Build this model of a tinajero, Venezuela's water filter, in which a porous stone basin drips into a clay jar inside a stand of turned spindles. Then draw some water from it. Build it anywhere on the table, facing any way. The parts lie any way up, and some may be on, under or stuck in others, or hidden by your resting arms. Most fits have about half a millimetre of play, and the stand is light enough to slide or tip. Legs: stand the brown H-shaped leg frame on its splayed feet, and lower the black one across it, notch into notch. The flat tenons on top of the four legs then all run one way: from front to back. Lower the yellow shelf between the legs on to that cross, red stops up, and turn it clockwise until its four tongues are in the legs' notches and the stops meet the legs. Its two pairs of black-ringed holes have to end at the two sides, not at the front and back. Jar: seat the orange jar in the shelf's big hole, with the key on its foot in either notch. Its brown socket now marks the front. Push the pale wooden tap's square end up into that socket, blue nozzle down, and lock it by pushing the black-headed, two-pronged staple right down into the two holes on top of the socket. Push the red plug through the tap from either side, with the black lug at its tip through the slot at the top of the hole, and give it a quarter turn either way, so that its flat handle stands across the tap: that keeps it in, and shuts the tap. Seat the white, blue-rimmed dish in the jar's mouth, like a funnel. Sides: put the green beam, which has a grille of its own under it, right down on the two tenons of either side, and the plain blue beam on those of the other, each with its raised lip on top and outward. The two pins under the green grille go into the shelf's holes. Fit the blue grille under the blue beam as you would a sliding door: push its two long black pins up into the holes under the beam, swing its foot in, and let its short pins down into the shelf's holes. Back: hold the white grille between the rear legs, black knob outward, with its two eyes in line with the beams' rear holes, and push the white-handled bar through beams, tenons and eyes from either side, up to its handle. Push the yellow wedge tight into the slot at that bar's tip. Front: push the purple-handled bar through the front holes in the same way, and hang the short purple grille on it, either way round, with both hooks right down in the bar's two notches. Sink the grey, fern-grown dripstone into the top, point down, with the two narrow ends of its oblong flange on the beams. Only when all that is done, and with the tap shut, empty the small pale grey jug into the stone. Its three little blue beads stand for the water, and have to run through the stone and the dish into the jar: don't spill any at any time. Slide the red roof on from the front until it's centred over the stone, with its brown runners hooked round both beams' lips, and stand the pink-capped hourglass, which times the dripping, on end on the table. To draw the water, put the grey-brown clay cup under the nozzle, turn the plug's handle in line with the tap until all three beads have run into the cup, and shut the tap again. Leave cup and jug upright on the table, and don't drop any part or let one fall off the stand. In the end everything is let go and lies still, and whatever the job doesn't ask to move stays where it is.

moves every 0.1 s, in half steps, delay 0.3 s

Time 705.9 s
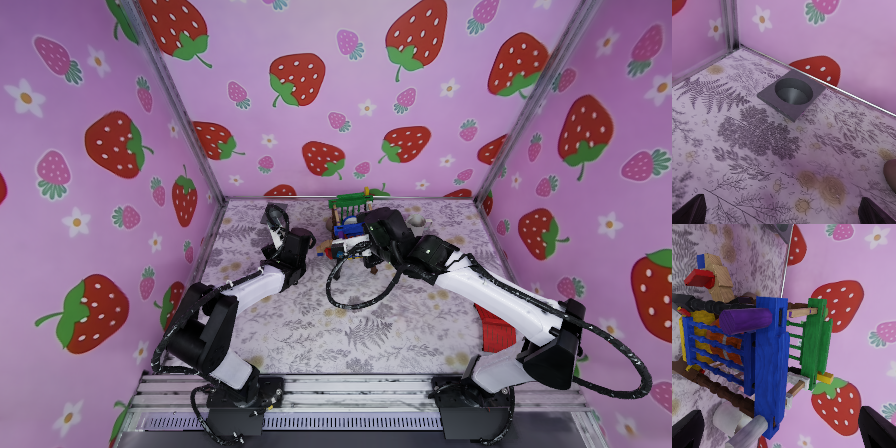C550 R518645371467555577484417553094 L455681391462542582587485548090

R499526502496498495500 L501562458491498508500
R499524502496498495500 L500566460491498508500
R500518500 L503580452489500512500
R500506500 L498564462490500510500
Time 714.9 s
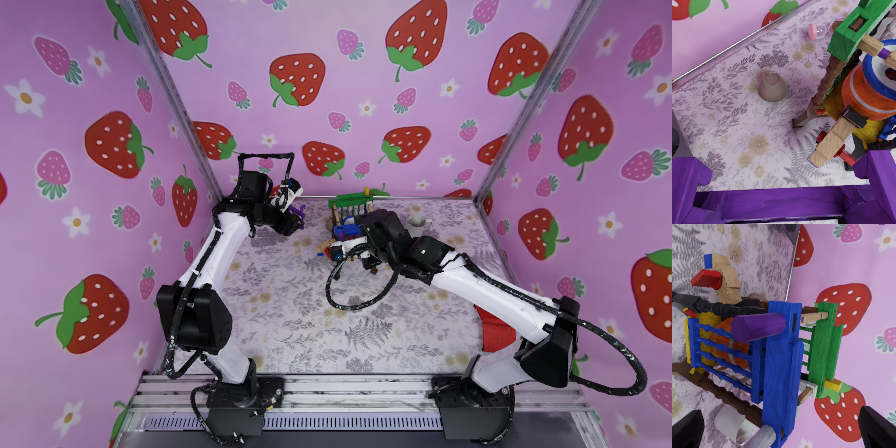C550 R518648372467557575482418554094 L471658393550572549570499429065

L557502477507560480490
L560502479509560477490
L562506486511558476490
L564510487512556474490
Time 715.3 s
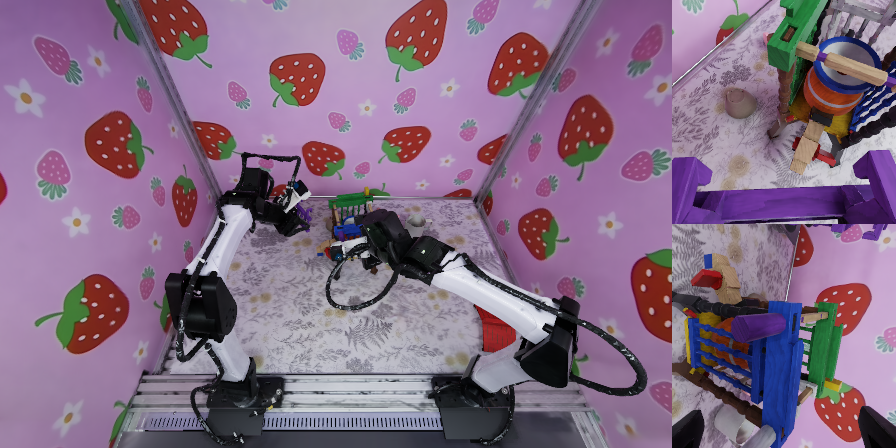C550 R518648372467557575482418554094 L477659392564568535549498413065

L563512489511548476490
L557508487509538477490
L552502486507530480490
L548496488509526482490
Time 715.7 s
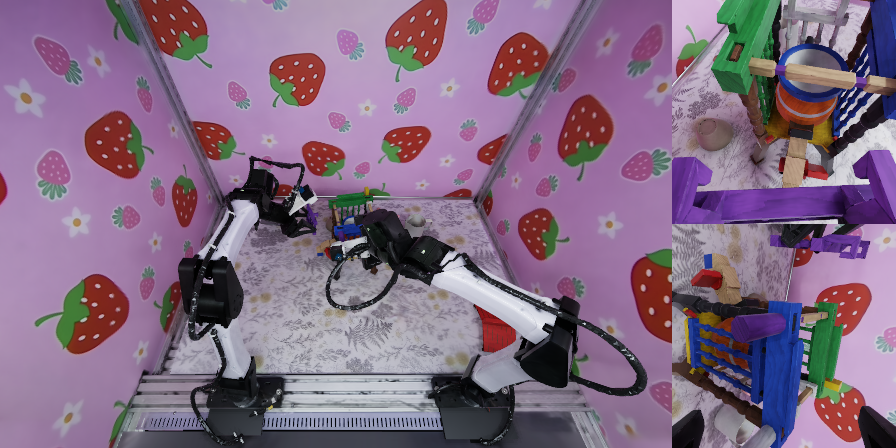C550 R518648372467557575482418554094 L483664394576561522528499404065

L536494489503518485490
L532496491502514487490
L532496491501512488490
L534498490500512490490
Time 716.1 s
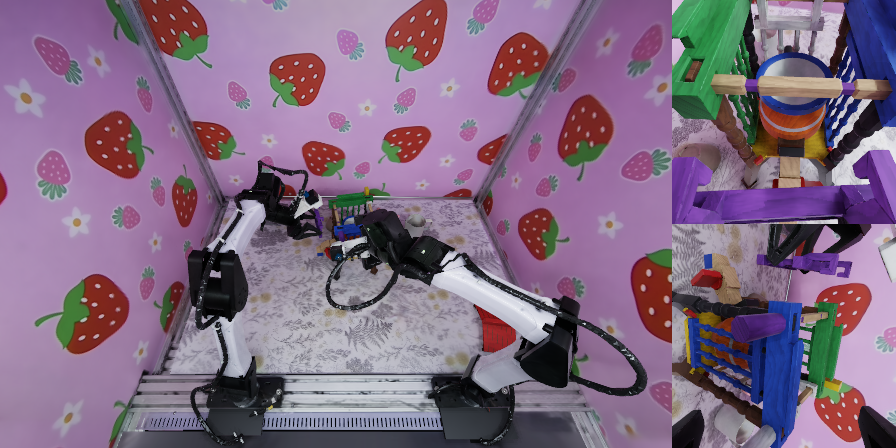C550 R518648372467557575482418554094 L488666394581556516518501402065

L536504489497512490490
L533508489494510491490
L528504489494508491490
L523500489494508491490
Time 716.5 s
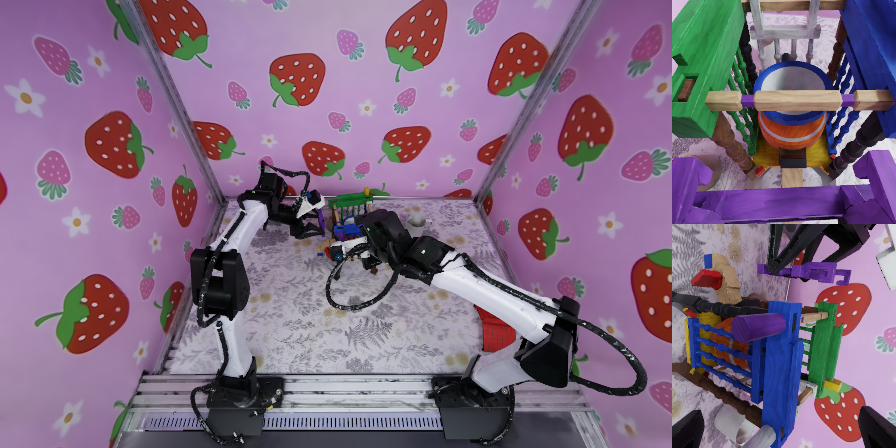C550 R518648372467557575482418554094 L491667394582555515516504401065

L519500487494508491490
L518500486493506492490
L516500485493506492490
L516498485493506492490
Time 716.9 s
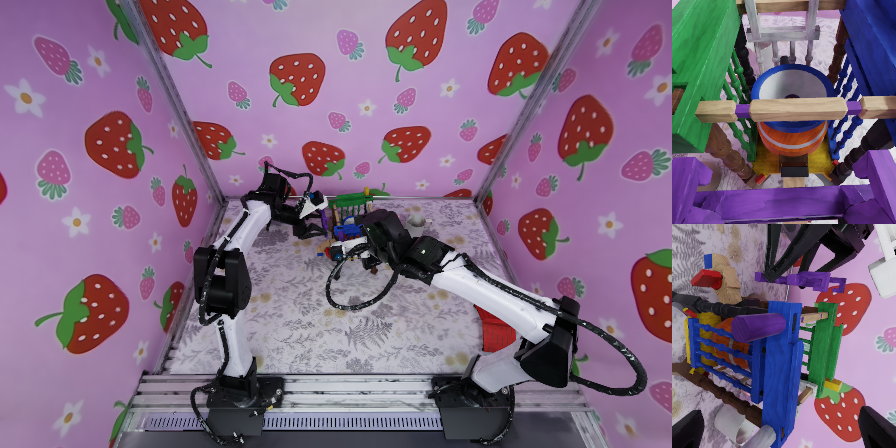C550 R518648372467557575482418554094 L492667395583554515515505401065

L513500485493506492490
L509502487494504495490
L504506491494502498490
L502506494
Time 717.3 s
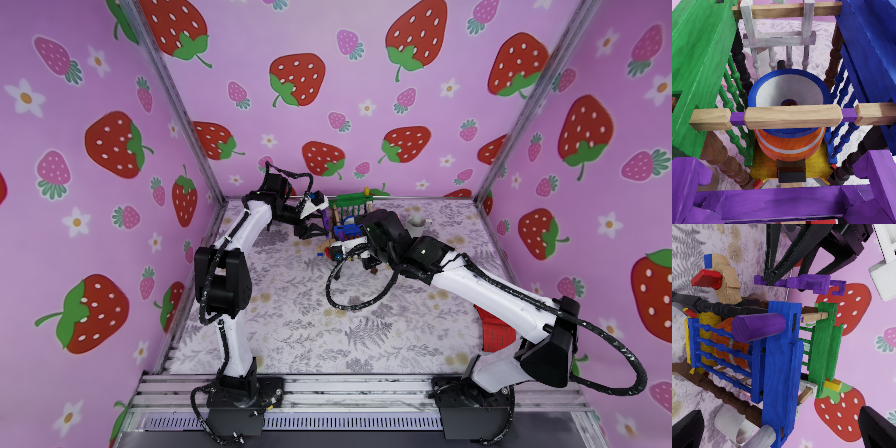C550 R518648372467557575482418554094 L494666394584552513513504401065

L500504497
L498504499
hold
hold
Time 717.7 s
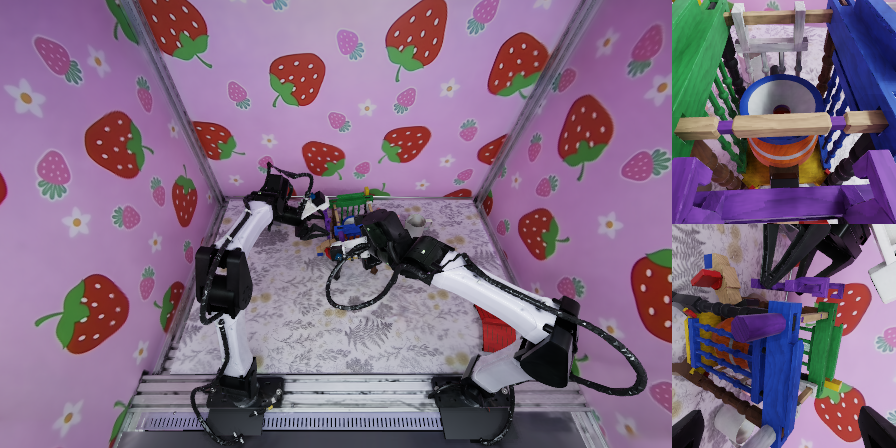C550 R518648372467557575482418554094 L494667393585551511512502401065

hold
hold
L505500504
L510500503
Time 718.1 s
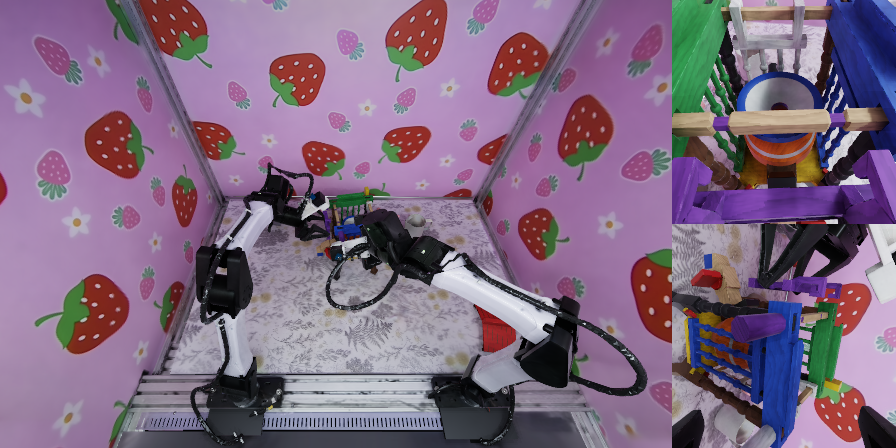C550 R518648372467557575482418554094 L494667393585551511512501401065

L510500503
L512500507
L513500509
L516500512
L518500513
L512498514506498499490
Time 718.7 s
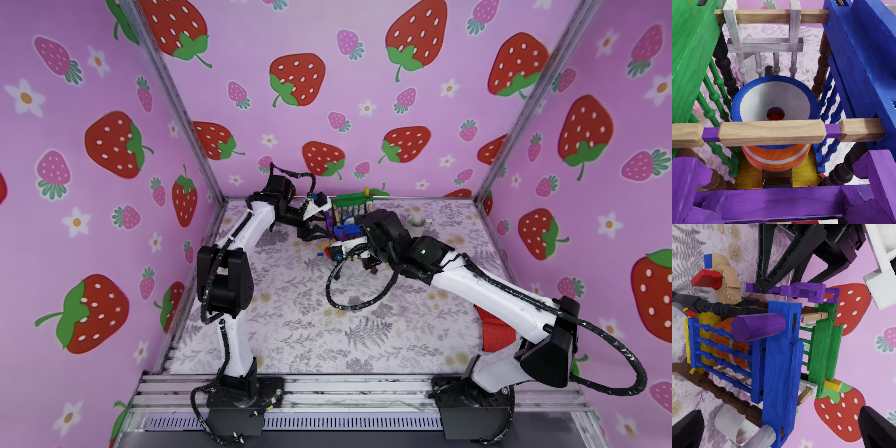C550 R518648372467557575482418554094 L496667392585551509511499401065

L505496514507498500490
L501496513507498500490
L499498512506498502490
L499498512506498502490
